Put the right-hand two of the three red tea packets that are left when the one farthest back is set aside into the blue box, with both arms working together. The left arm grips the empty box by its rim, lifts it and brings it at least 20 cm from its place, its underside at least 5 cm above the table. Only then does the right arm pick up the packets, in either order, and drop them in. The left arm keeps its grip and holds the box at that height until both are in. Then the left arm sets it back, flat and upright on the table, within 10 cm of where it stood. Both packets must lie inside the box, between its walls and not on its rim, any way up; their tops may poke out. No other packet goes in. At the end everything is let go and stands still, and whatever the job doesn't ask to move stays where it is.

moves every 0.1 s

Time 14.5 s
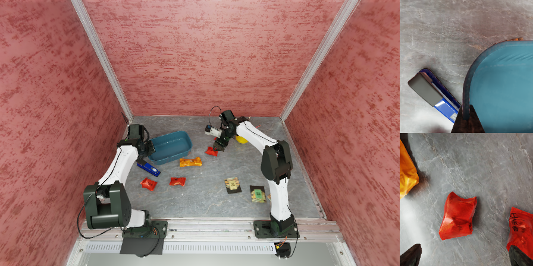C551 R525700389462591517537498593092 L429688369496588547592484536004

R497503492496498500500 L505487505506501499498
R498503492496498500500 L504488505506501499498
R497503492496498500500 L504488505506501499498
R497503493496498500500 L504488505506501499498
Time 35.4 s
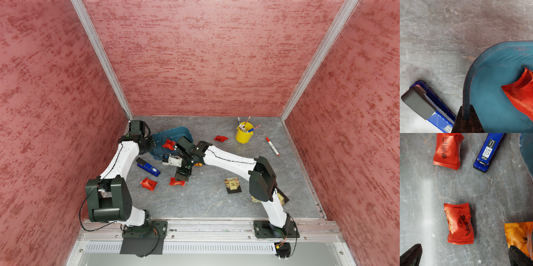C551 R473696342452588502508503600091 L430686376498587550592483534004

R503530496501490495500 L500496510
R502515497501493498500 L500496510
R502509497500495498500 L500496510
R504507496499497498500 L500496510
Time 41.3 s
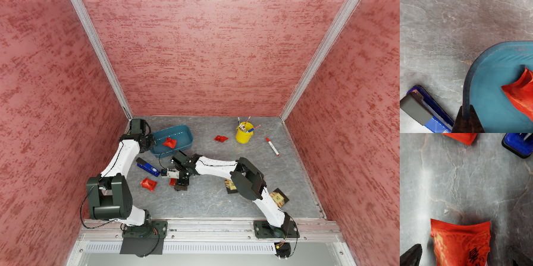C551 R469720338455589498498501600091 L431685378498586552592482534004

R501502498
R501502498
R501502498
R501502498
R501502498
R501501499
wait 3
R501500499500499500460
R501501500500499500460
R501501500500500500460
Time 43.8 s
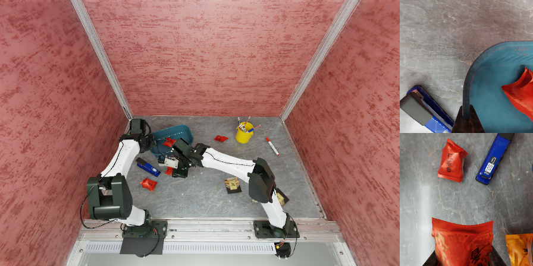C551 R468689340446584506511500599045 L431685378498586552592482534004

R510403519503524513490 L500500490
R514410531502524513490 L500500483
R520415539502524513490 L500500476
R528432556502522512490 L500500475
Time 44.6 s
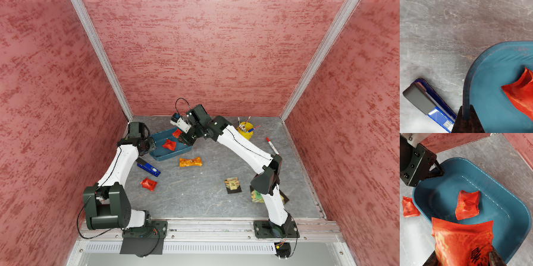C551 R477661372438571532546501589045 L431684373498585553592481534004

R494538539 L499505489
R486531523501498502490 L499505490
R483523518503498504490 L499505489
R484517516504499505490 L499505489
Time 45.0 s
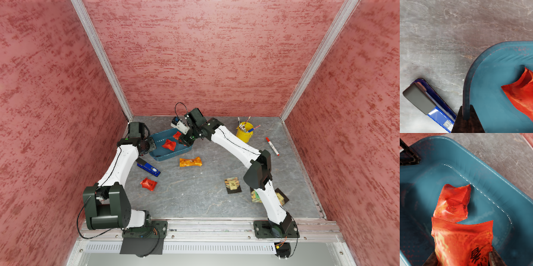C551 R474675379439574529545503589045 L431684373498585553592481534004

R486515514504499505490 L499505490
R488509512503500505490 L499505490
R490504510503500504490 L499505490
R493497508503500504490 L499505489
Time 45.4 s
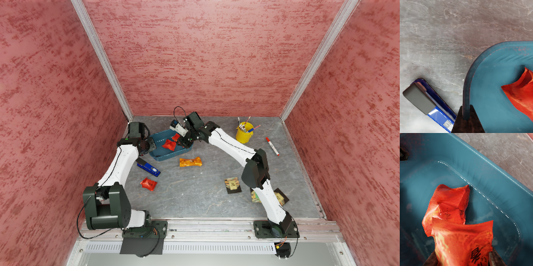C551 R472681381439574529545502589045 L431684373498585553592481534004

R495494507503500504490 L499505489
R496492505503500504490 L499504491
R497492505502500503490 L499502493
R498492504502500503490 L499502493
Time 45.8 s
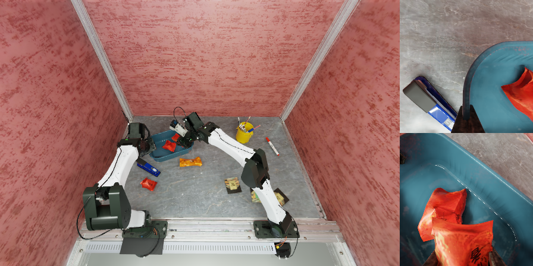C551 R471682381438573529545502589045 L431684372498585552592482534004

R498491504502500503490 L499502494
R498491504502500503490 L499502493
R498491504502500503490 L499502493
R498491504502500503490 L499502494
R498491504502500503490 L499502494
R498492504502501503490 L499502494
R499493503 L499502493
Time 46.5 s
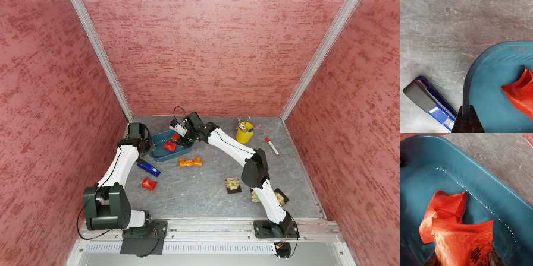C551 R471681382437572530544502590045 L431684372498585552592482534004

R500494502 L499502494
R501496501 L499502494
R501495501 L499502495
R502495501 L499502495
R502495501 L499502495
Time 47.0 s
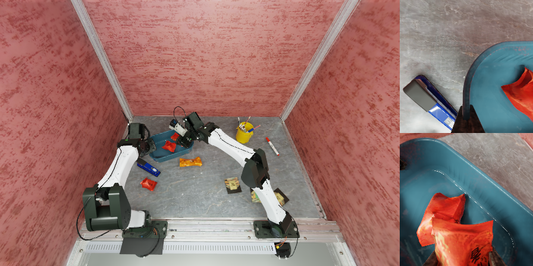C551 R470681382436571530544502590045 L431685372498585552592482534004

R502495501 L499502495
R501495501 L499501497
R502495501 L499501498
R502495501
R502495500
R501495500
R501495500
R502495501
R502495501
R502495501
R502495501
R502495501
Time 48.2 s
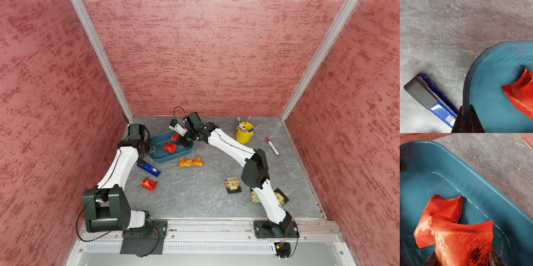C551 R470681382436571530544502590045 L431685371498586552592482534004

R501495500500500500530
R501495500500500500530
R501495499500500500527
R500495499
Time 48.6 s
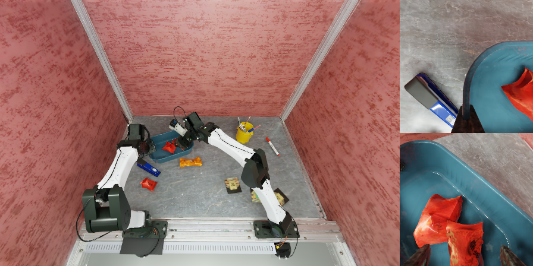C551 R470681382436571530544502590073 L431685371498586552592482534004

R500495499
R501495500
R504486499
R507478497
R517459489
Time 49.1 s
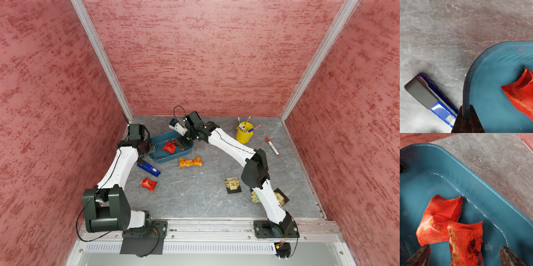C551 R470679382436571530544502590073 L431685371498586552592482534004

R527445483
R545441468
R558436458
R564452449
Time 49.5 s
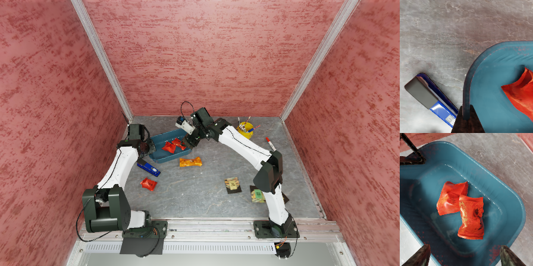C551 R484667372438573529545503589073 L431685371498586552592482534004

R559468451503499502500
R546485460503499502500 L495499507500497500498
R536494469 L489499513500494500498
R524495481502500502500 L478498527500487500498
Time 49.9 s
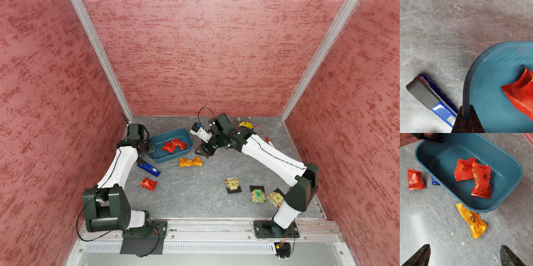C551 R500663358438573529545503589073 L429685371496586551591482536004

R518492487502500502500 L470496540501480499498
R509489494503500503500 L464495548501473500498
R505490497503499502500 L462495548502468500498
R503492499 L462497546502466500498
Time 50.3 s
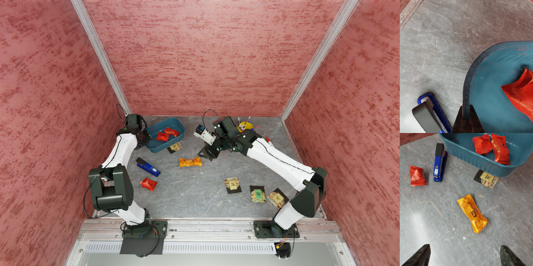C551 R502662356437572529545503589073 L419685385485586549580482557004

R503493499 L461499543501464500498
R503493499 L462508538500464500498
R503493499 L463516535499464501498
R503493499 L469529526499467501498
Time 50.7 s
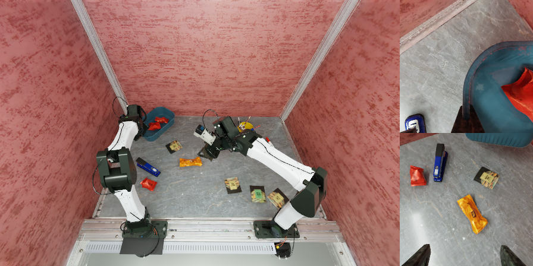C551 R502662356437572529544502590073 L409687398470585543558481579004

R503493499 L473537520498469501498
R503493499 L479542513499474501498
R503493499 L482542512500478501498
R503493499 L486538511502485502498
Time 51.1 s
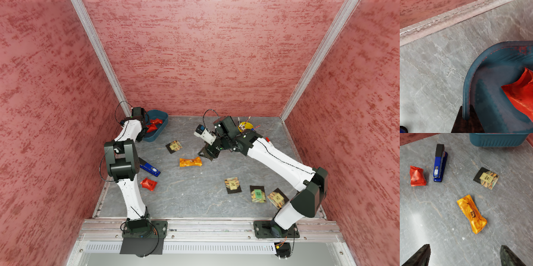C551 R503661356437571530544502590073 L405700401463587531539484591004

R502495498 L487535512503490503498
R501497499 L489531511503494503498
L490532509501496503498
L491529506500497502498
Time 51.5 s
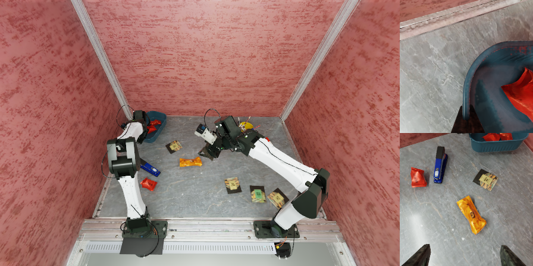C551 R503660356436570530544501590073 L403707404461586532535482592004

L492525505500497502498
L494518503499497502498
L495514502499498502498
L496512501499498502498
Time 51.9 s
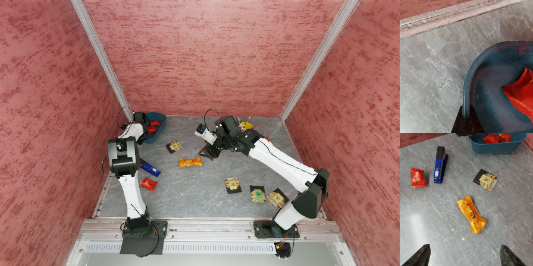C551 R503660356436570530544501590073 L402710405461586532534481592004

L496511501499498502498
L496512500498498502498
L497512500498498502498
L497512499498498502498
L497512499498498502498
L497512500498498502498
L496512499498498502498
L497512499498498502498
L497512499498498502498
L497512499498498502498
L496512499498498502498
L497513499498498502498
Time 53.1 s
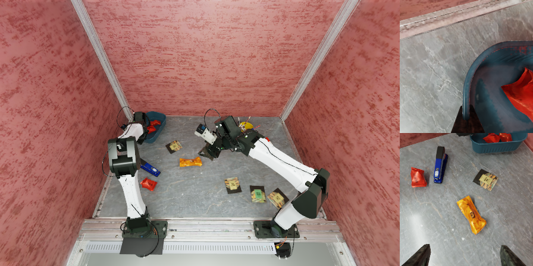C551 R503660356436570530544501590073 L402710405460586533534480592004

L497512499498498502498
L497510499498498502498
L498509499498498501498
L498509499
L498509499
L498508499
L498508499
L498508499
L498508499
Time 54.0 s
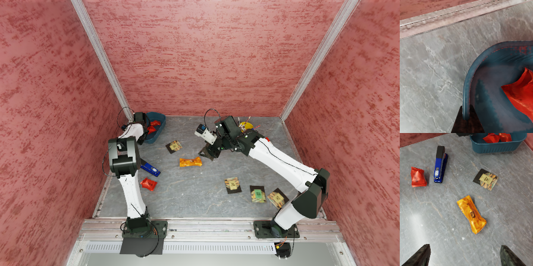C551 R503660356436571530544501590073 L401711405460586532534481592004

L498508499
L498507500
L499505500499499501540
L499505500499499501540
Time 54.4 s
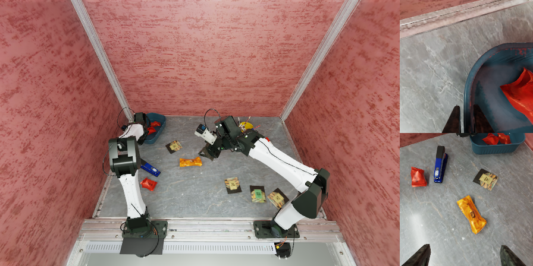C551 R503660356436571530544501590073 L401711405459585532533481592029

L499505499498500501530
L500504498
L500504498
L500505498
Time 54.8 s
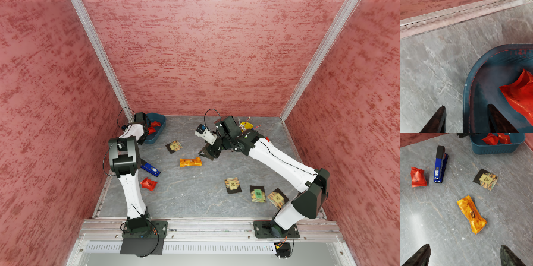C551 R503660356436571530544501590073 L401711405459585532533481593045

L500505498
L500504498
L504496495
L508488492
L517467485
L525446479
L533428476
